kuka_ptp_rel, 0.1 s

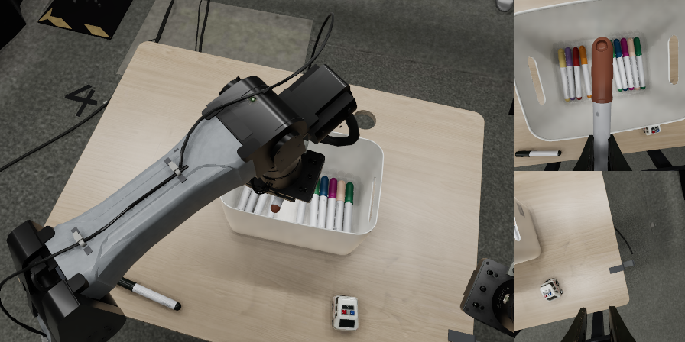R joints -14 72 79 -76 -1 -2, 255 -289 234, 36 -8 -93, -20 -98 1, 22. L joints -35 112 119 -82 -5 -29, 349 1 215, 26 -7 -96, -10 -99 5, 13. Camera 61 -35 807, 44 12 -89, 27 -96 0

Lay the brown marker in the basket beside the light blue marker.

R: GRIP(21.3)
L: PTP_REL {A1 -1.09, A2 3.20, A3 4.08, A4 -0.69, A5 -0.49, A6 -2.06}
L: GRIP(0.0)
